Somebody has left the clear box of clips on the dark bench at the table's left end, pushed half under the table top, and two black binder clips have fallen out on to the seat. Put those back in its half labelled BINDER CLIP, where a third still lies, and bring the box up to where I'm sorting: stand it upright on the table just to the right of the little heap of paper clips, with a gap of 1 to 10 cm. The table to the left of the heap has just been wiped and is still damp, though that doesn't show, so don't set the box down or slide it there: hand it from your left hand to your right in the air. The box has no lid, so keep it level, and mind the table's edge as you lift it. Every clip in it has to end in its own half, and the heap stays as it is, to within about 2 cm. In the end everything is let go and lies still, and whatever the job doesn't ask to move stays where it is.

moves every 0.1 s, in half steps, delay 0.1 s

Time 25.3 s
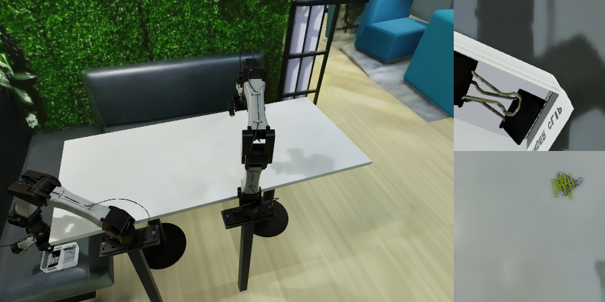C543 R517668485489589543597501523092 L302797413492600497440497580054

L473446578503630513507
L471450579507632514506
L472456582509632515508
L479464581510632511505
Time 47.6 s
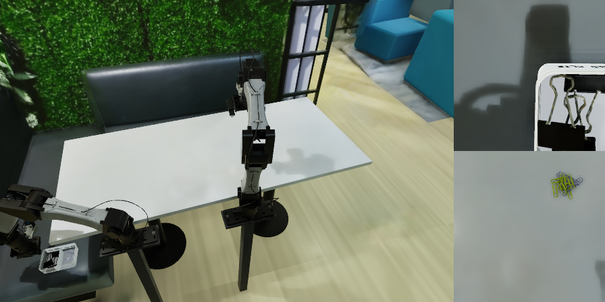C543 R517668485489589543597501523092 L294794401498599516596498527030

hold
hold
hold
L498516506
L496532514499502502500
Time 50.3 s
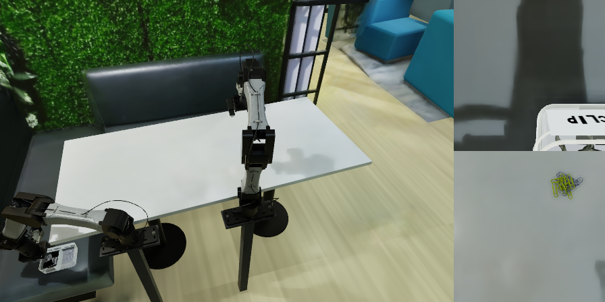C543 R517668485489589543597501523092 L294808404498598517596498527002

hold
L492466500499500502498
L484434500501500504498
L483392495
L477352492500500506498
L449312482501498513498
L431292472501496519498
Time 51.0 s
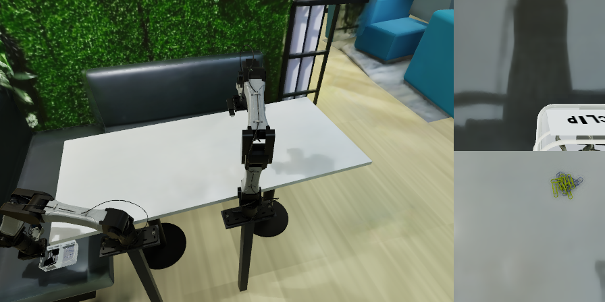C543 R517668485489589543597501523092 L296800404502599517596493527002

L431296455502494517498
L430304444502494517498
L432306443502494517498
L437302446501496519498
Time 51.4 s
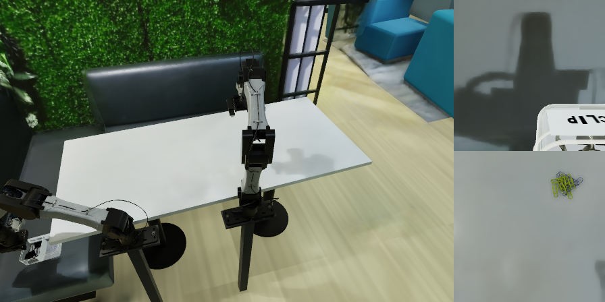C543 R517668485489589543597501523092 L290775398502599517595493529002

L448294455501498519498
L456288462501498521498
L475286477501500521498
L493286488500502523498
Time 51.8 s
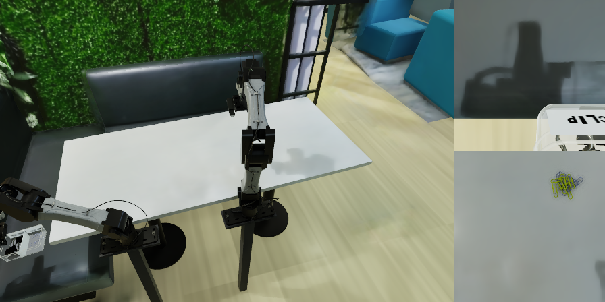C543 R517668485489589543597501523092 L286752391503599517595492531002

L525298507501504521498
L548310521501504519498
L584334543501502513498
L608364561502502509498
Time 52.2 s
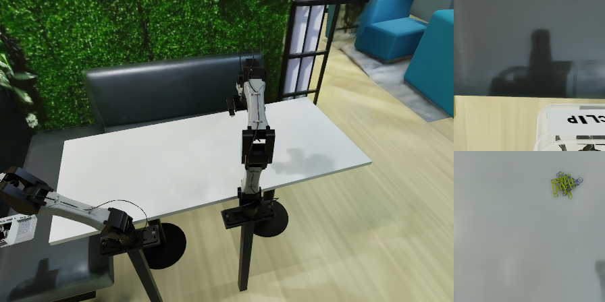C543 R517668485489589543597501523092 L290726391497599517595497530002

L624400580
L625422584501498504498
L630438581501494504498
L630450579501490504498
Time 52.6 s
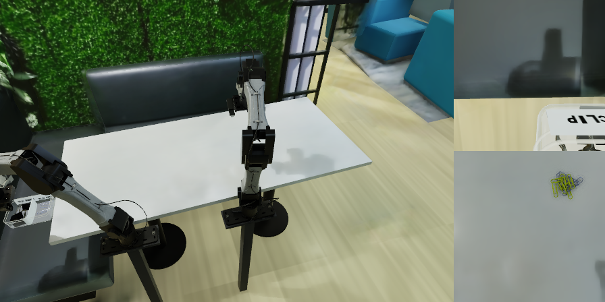C543 R517668485489589543597501523092 L310713404498598517597498525002

L633460578501488504498
L633466576501488504498
R482504491504500501492 L632472572501488504498
R463508482508500502492 L631478569501486504498
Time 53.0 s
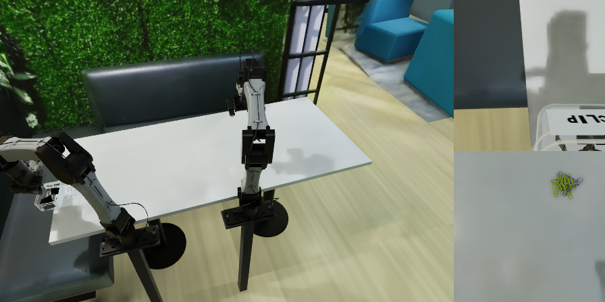C543 R516668485489589543597501523090 L331709419498598517597498524002

R429522471514500504479 L631482567503486505498
R410530466516502502482 L632486565503484503498
R398540463515506504473 L632488563501484502498
R399546466515512504481 L628490562502482501498
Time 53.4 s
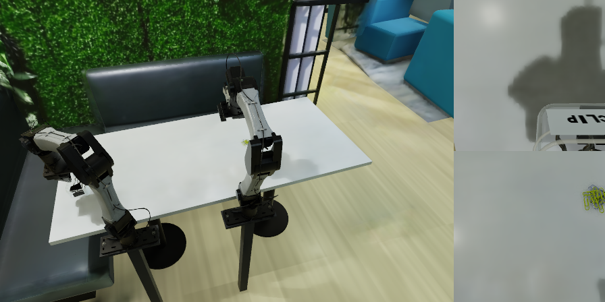C543 R501672480482585550595502531062 L353708433498598517597498522002

R398556471512518501473 L627492558502482501498
R399560476513520499481 L626494556503480503498
R400560480517522498487 L626498556501480502498
R401562482519522499495 L624502557498480499498
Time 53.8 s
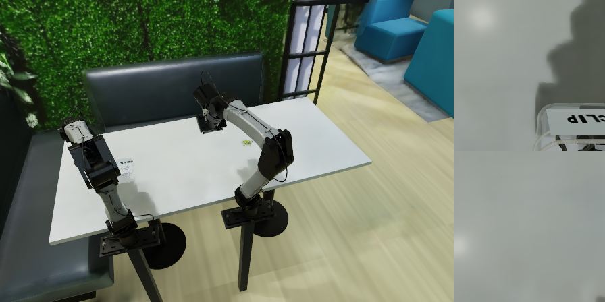C543 R482679474478582554594502535030 L373708445498599517598498520002

R411556485521522499500 L619504558498480499498
R419550487521522499500 L616506561498480501498
R445546498519520499500 L613500567501480502498
R464546509516516500500 L611490572505480505498
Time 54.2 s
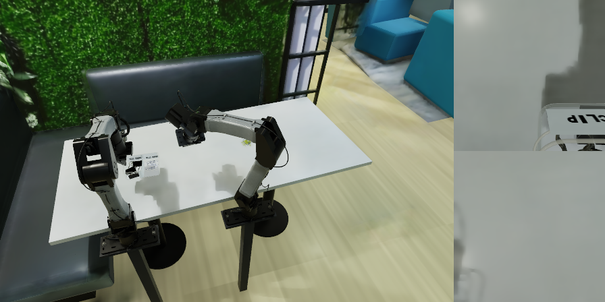C543 R460690469479577561595500532026 L399711457500599512598498518002

R492540516513514499500 L598484569509480504498
R502536515507508496500 L585484562509480504498
R507520512507506498500 L558486546507482504498
R508506510506504500500 L540484535507484504498
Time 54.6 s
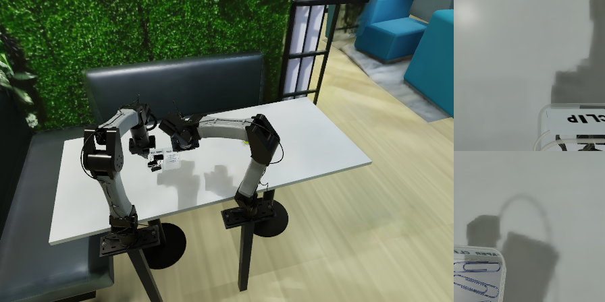C543 R456696470481574565596500528026 L418711467499599512598499520002

R508500508507504498500 L515484521507486504498
R509498506507504498500 L501482511507488504498
R509500506507504498500 L494482507507490504498
R510500509505504497500 L494482507507494504498
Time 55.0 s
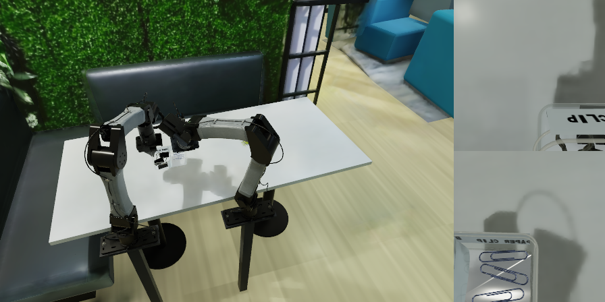C543 R456697470481573565596501528026 L422712470498599512597499523002

R511500507505504497500 L494482507505494503498
R509500506505504497500 L495482505505496503498
R507500506 L495486503505496503498
R505498503 L496492499
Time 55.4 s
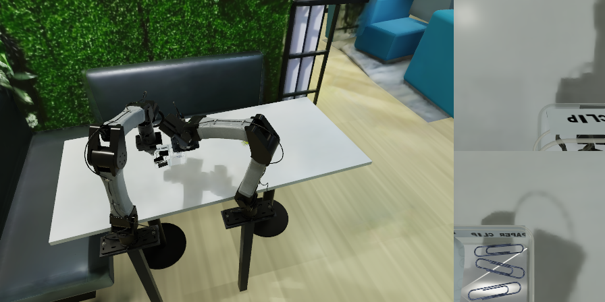C543 R456697471482573566596500527026 L422711471497599514597499526002

R503498503 L499492498
L499492498
L501492498
L501492498
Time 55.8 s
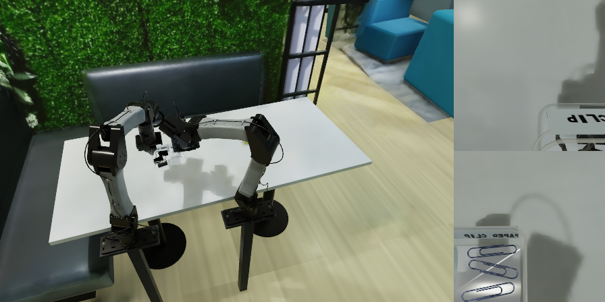C543 R457697471483572567597499526026 L421710471495599514596501527002

L501492498
L500492500
L500494500
hold
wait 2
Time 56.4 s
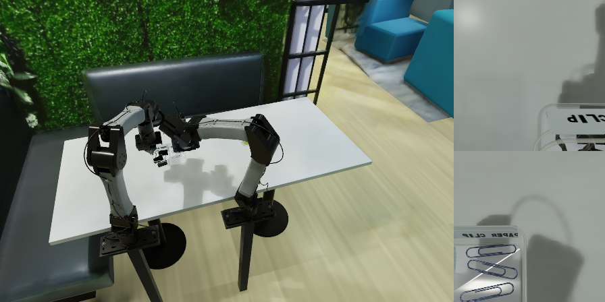C543 R457697471483572567597499526026 L421710471495599515596500527002

hold
R497516505
R491532510
R494556517
R493574525
R499574520494496490500
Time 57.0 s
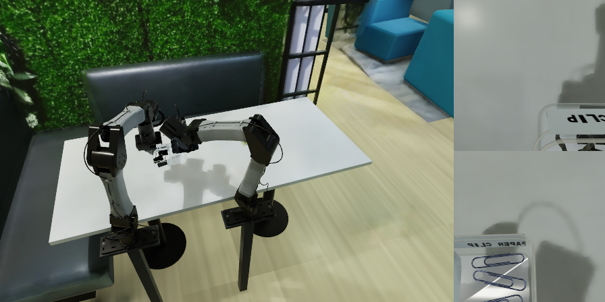C543 R455700474480569569597503525026 L421710471496599515596500527002

R499562512494494490500
R497540505494494492500
R496530501495494495500
R496524499495494495500
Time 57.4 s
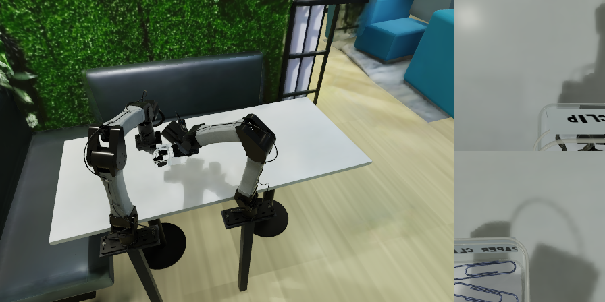C543 R455707476482570569597501525026 L421710471496599515596500527002

R499520498495496495500
R498516499495496495500
R498516499495496497500
R498516499495496497500
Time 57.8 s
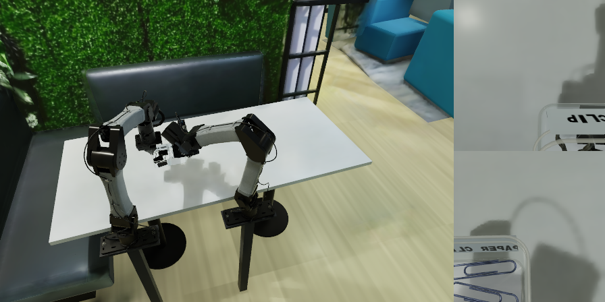C543 R455709477481570569597500526026 L421710471496599515596500527002

R499514498495496497500
R499508498
R499504498
hold
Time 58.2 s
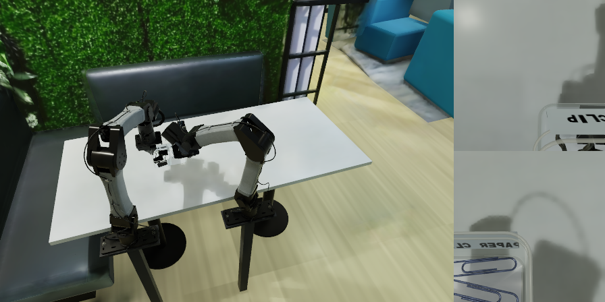C543 R455710476481571568596500527026 L421710471495599515596500527002

hold
R500502500499500498474
R500502500498500499474
R500500500500500500493
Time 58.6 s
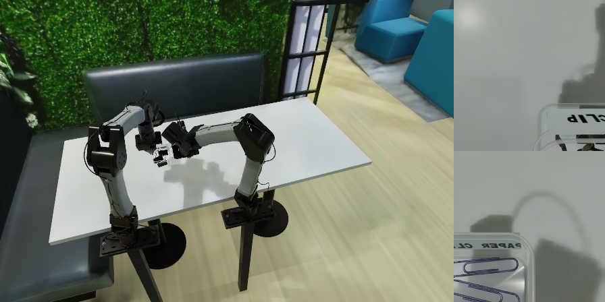C543 R455710476481571567596500527004 L421710471495599515596501526002

hold
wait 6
L500500500501500498526
L500500500501500498526
L502500501500500500516
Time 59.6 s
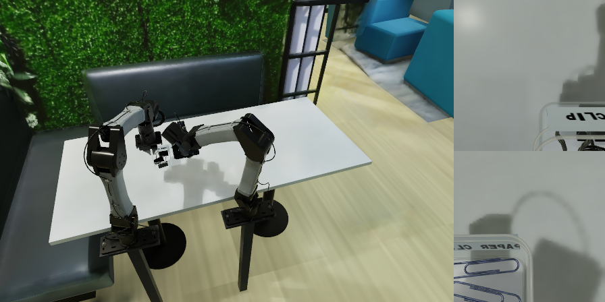C543 R455711476482572567596499528002 L422709471496599515596500526019

R498492501 L500504500
R498490501500504506498 L498506499
R498492501500504506498 L498506501
R498492501501504504498 L499482498
R498492501 L499460496500500500500
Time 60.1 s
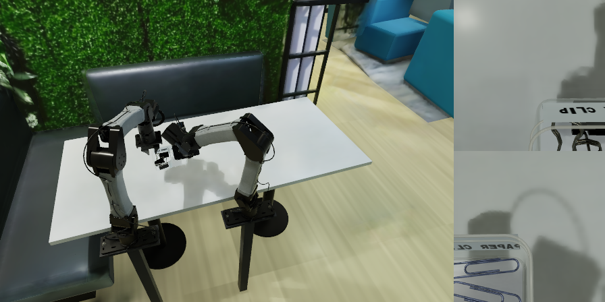C543 R455711476482573566596497528002 L422709471497599516597499526027

R498492501 L497440495
R497492503 L498434493
R499492504 L474442481
R499492504 L448450468506500502500
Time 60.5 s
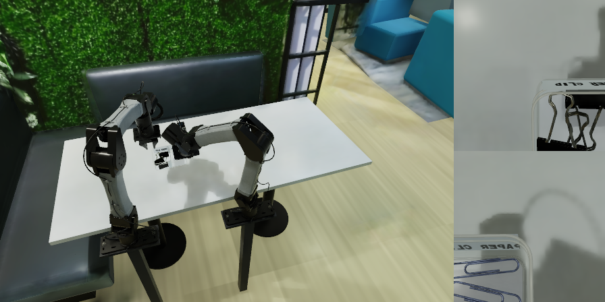C543 R455711476482573566596499527002 L422701470497599515597499526027

R517480513505500505498 L411460452
R536470522506500508498 L391466441
R573474538506498508498 L394482437495506503500
R599492549504494501498 L410496441489512501500
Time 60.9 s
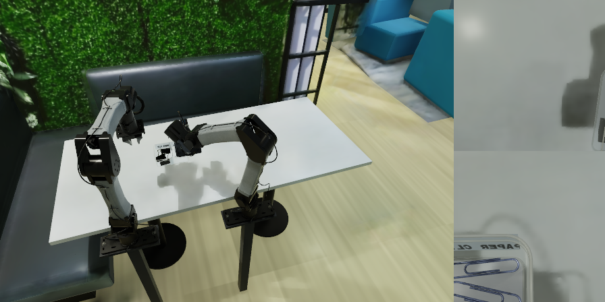C543 R459708479481570569597502524002 L406689465494597523595498531027

R618510554500490494498 L438516459484514498500
R619516552498484491498 L457526474483514495500
R615516551498480491498 L481524485486512496500
R611514552498476493498 L494522492488508497500
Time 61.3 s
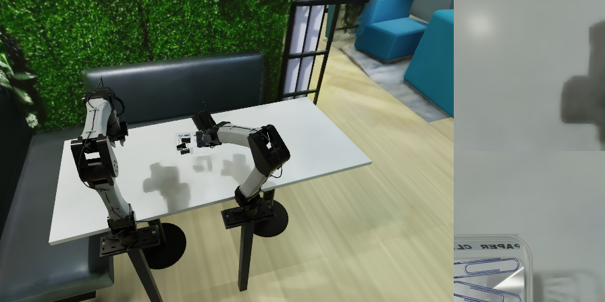C543 R479706490485568571598503518002 L395688460494598520595500530027

R606524554494472492498 L502522494489506495500
R601532557491470494498 L502522494489504495500
R594532558493470496498 L502522494489502495500
R592520561496468499498 L500522494489502495500
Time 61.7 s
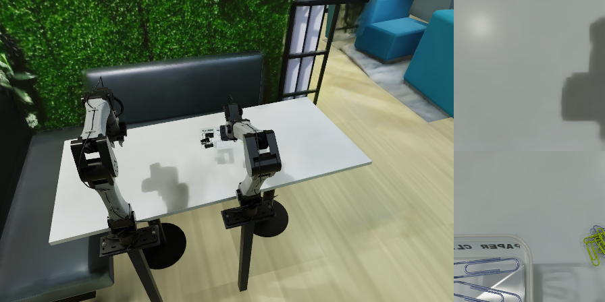C543 R507710502490572569599500515002 L394688459495598520596500526027

R591494571504468501498 L501518496493500496500
R593480580510470503498 L501512496
R595484579510470503498 L501510496
R598490577507472504498 L501510496
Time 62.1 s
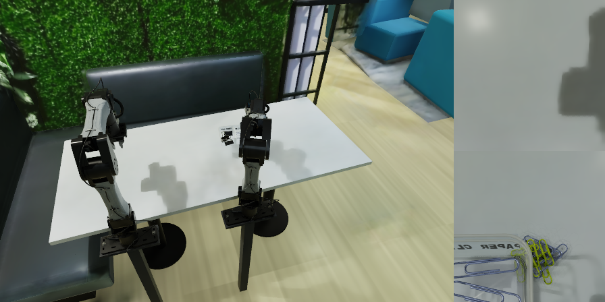C543 R526712511489574566599500517002 L394690459496598517597499526027

R600496576507474504498 L501508496
R602498576507476504498 L501506498
R603502574509476504498 L501504498
R604506577510478503498
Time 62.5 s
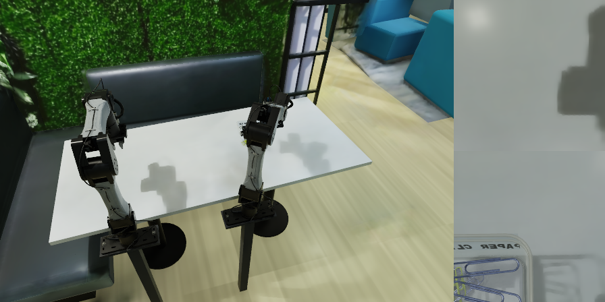C543 R551713525486575565598500520002 L394690458497599516597499526027

R604518577510478503498
R604528577509480504498
R590546567509482504498
R576560557507482504498
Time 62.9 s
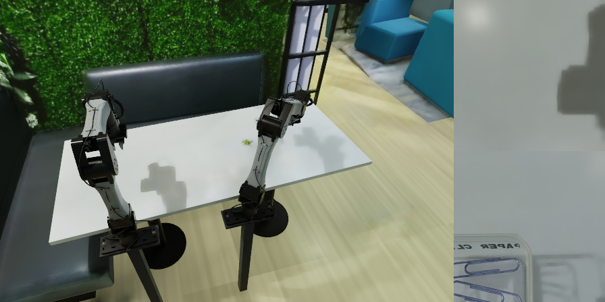C543 R572718537485574565597500523002 L394691458497599516597499526027

R535570534505484505498
R506576518504484507498
R487558509506486508498
R482548504506488508498
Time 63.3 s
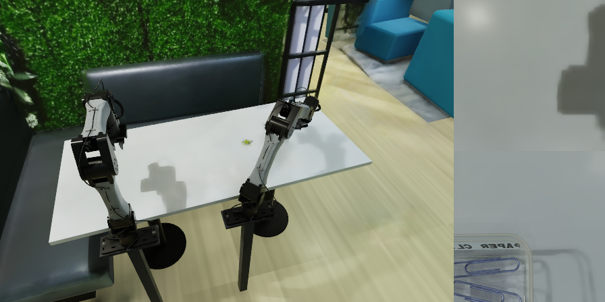C543 R582728543484574565597499525002 L394691458497599516597499526027

R480540499504488509498
R477540494501490511498
R477536494501490513498
R479532493499490512498
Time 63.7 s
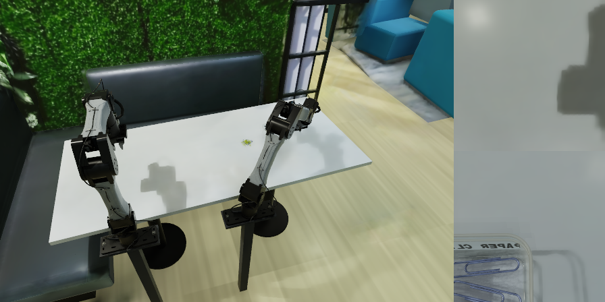C543 R582730544484573566597497526002 L394691458497599516597499526027

R479530494499490510498
R479528494501490511498
R481526495501490511498
R483524494499492510498
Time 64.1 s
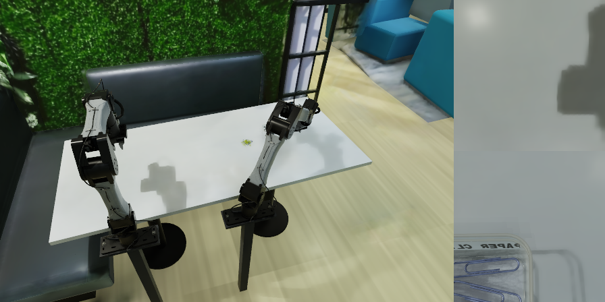C543 R581732544483573566596498527002 L394691458497599516597499526027

R489514495500494506498
R495506497
R497502497
hold
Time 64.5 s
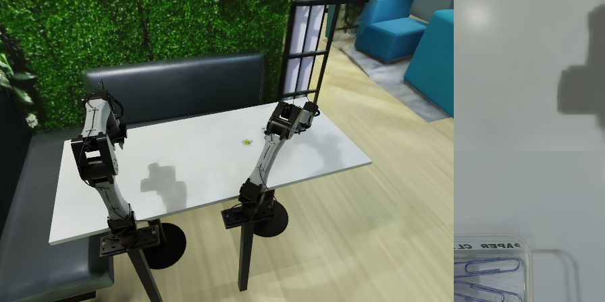C543 R579734543478572566595502530002 L394691458497599516597499526027

hold
hold
hold
R500502500498502499526
R500500500498502499526
